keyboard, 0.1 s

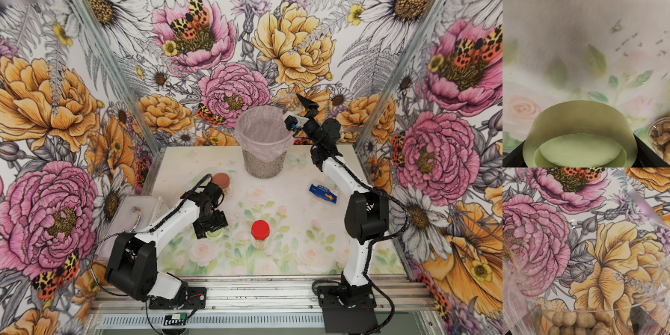R 149 483 680, -56 -32 76, 54 -84 4, 80. L -158 827 331, 11 99 0, 91 -10 39, 78. Camera 909, -1 78 62, 100 1 0

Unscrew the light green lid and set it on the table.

R> r3 w12 i2 q1 x16 L> a1 f10 s2 e1 j1 x16
